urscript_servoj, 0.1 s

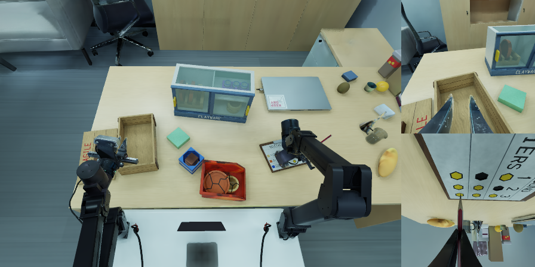R joints -2 85 48 -36 42 -113, 285 -427 73, 18 -68 -71, 96 27 -2, 5. L joints 9 21 15 -1 18 4, 268 294 191, 97 -16 -17, -16 -99 0, 18. Camera -113 30 866, 52 -2 -85, 0 -100 2
servoj([-0.0353, 1.4869, 0.8386, -0.6227, 0.7295, -1.9791]) # right
rq_move(241) # right
servoj([0.1529, 0.3679, 0.2544, -0.0230, 0.3056, 0.0650]) # left
rq_move(201) # left

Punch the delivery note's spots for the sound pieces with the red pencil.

servoj([-0.0374, 1.5204, 0.8140, -0.5793, 0.7314, -1.9806]) # right
rq_move(255) # right
rq_move(199) # left
